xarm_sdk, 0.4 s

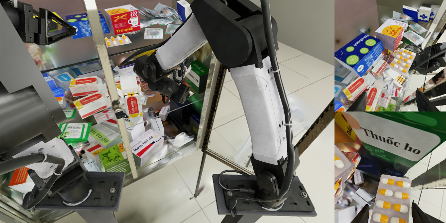R 381 -36 31, 58 -44 -68, -60 -80 1, 55. L 233 251 329, 74 -51 -43, -56 -83 3, 65. Camera -186 2 482, 72 2 -70, 2 -100 0
right.set_servo_cartesian([380.6, -35.5, 30.9, 178.9, -47.1, -35.9])
right.set_gripper_position(508)
left.set_servo_cartesian([232.9, 251.0, 329.0, 176.4, -64.4, -30.6])
left.set_gripper_position(601)

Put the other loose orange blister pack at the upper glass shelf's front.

right.set_servo_cartesian([356.7, -43.1, 43.8, 178.6, -48.7, -31.9])
right.set_gripper_position(481)
left.set_servo_cartesian([233.0, 250.8, 329.2, 176.4, -64.5, -30.7])
left.set_gripper_position(604)
